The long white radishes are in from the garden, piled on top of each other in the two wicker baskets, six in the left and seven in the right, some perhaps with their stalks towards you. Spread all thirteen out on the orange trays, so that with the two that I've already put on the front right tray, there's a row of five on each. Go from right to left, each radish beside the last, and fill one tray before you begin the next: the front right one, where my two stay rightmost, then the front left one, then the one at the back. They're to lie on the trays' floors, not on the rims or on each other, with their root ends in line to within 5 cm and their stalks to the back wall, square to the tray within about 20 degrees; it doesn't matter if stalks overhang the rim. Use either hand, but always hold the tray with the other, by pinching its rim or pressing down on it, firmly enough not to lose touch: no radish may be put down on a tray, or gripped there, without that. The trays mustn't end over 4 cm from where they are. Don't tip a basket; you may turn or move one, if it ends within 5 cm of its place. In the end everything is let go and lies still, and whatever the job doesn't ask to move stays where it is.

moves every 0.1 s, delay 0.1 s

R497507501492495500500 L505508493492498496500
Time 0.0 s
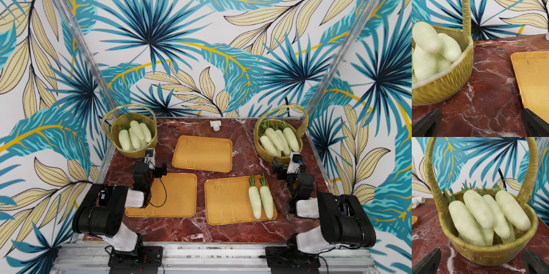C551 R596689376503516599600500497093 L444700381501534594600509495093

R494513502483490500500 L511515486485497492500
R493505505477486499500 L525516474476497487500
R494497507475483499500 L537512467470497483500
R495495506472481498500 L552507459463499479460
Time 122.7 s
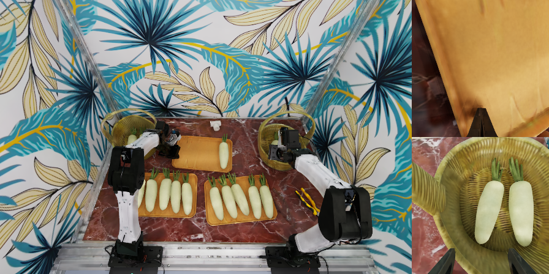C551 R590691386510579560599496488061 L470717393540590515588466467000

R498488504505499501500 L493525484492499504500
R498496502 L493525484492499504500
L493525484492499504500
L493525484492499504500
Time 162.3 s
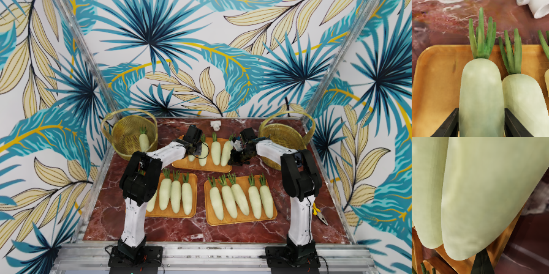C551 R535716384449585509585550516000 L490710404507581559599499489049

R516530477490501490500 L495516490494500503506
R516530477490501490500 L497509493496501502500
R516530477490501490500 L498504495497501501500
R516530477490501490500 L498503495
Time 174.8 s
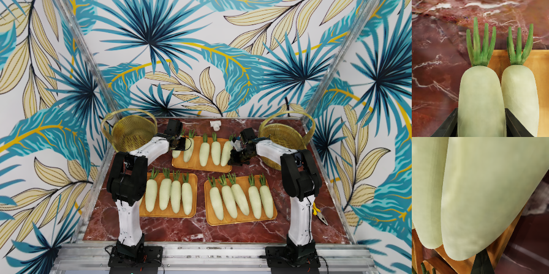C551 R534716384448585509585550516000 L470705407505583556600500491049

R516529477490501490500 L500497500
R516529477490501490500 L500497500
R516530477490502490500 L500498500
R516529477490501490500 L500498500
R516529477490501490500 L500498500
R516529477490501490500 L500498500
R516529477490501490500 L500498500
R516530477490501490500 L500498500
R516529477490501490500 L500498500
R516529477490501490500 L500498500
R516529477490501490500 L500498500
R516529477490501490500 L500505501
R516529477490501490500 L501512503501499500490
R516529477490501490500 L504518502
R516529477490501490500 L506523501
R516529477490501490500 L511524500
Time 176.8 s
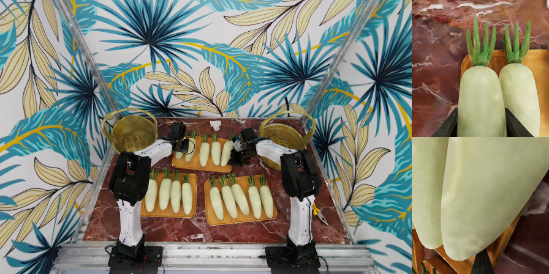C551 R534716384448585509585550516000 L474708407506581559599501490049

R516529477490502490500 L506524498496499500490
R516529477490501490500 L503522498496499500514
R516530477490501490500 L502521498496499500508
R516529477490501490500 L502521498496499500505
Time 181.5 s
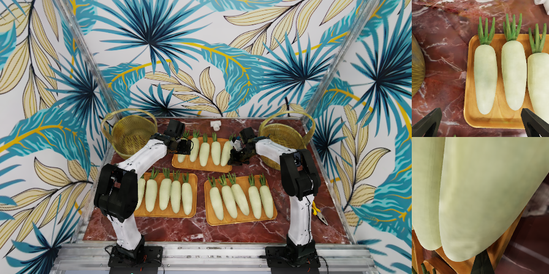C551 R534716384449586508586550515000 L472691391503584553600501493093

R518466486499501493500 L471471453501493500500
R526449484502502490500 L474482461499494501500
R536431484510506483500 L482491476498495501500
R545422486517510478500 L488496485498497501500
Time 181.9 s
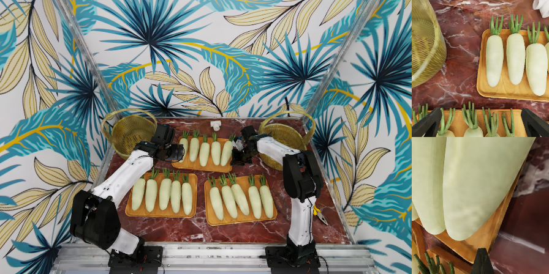C551 R538709381455589506589544513000 L465681378502582557600500497093

R553430479522516473500 L491498491499497501500
R560446470523521470500 L492498493
R555465462519520471540 L493496494
R547473465517517474540 L494495495
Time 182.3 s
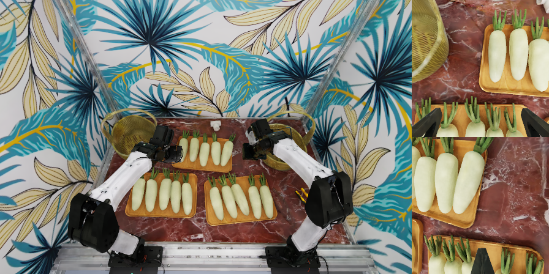C551 R550688378474592530596524510000 L464681376501583555600500498093

R536479473514512479540 L494495495
R529483477511509484540 L494496495
R518490483507505490540 L495496496
R510495486503502494530 L496498498
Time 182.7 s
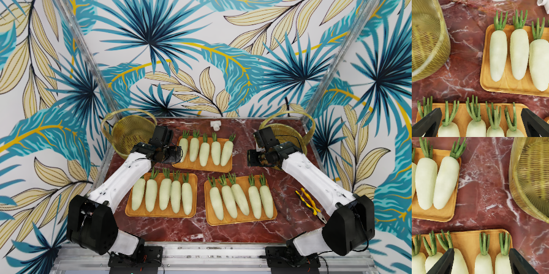C551 R560680368497589546600502502072 L463680375500583556600500499093

R506498490501502497513 L498500499
R505499491501501498506
R505499492
R505499492
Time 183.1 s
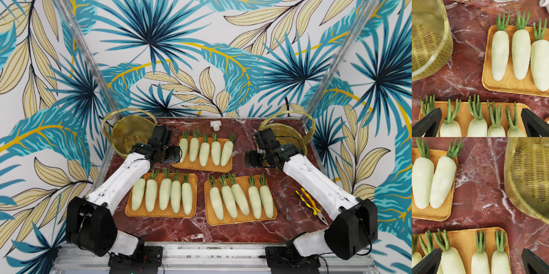C551 R560679367500588547600500501093 L462680375499583556600501500093

R505498492
R504498493
R503497494
R502499497
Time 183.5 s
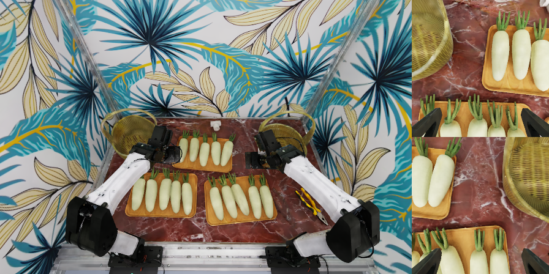C551 R561679366500588548600499501093 L462680375499583556600501500093

R501501498
hold
hold
hold
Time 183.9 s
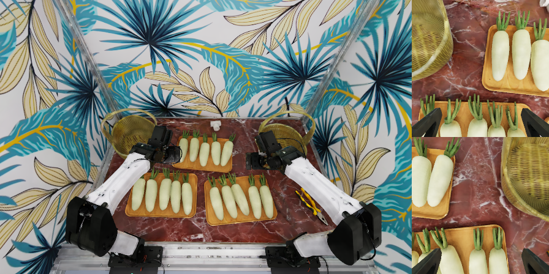C551 R562679365501588548600498500093 L462680375499583556600501500093

hold
hold
hold
hold
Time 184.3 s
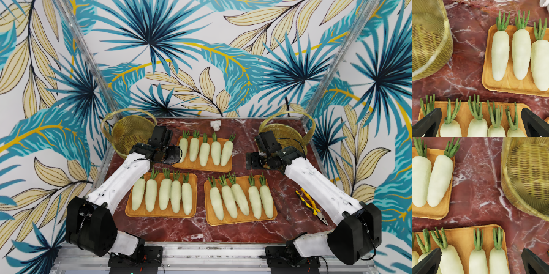C551 R562679365501588548600498500093 L462680375499583556600501500093

hold
hold
hold
hold
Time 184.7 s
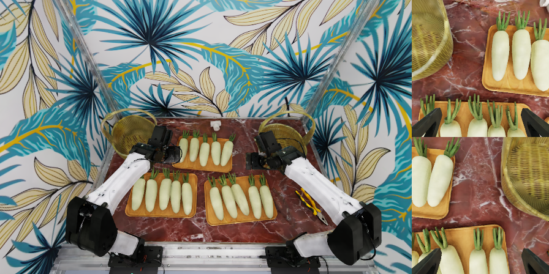C551 R562679365501588548600498500093 L462680375499583556600501500093

hold
hold
hold
hold
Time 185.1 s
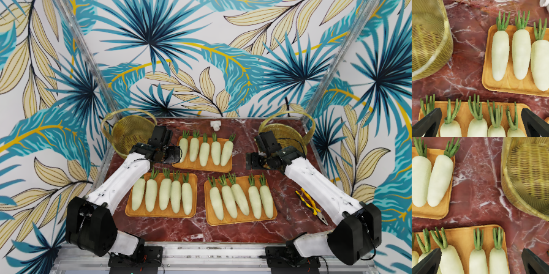C551 R562679365501588548600498500093 L462680375499583556600501500093

done
